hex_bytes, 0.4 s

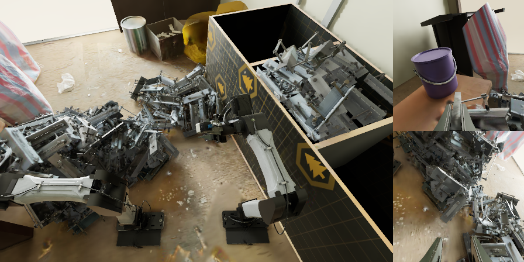R 23 638 421, -85 51 14, -12 -44 89, 33. L -679 511 255, -80 1 59, 59 15 79, 12. Camera 964, 1 83 56, 100 -1 0

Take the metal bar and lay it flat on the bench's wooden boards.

800800800800800800A0565161898298F6C26F1EC0
